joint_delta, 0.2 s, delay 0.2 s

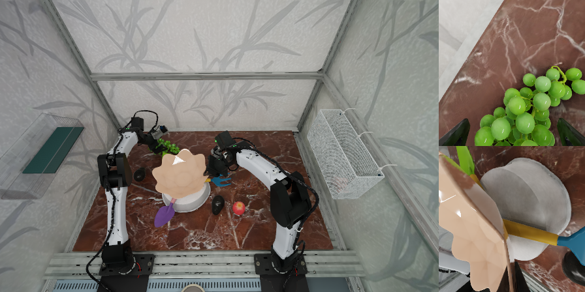R joints 30 106 87 -48 -34 41, 322 -2 163, 0 67 -75, -5 -75 -66, 4. L joints 5 148 130 -44 32 60, 606 268 51, 45 -49 -75, -84 -51 -17, 93. Camera -126 -63 886, 64 0 -76, 0 -100 0

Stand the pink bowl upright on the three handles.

R499497499494497497496 L500500500500495499501
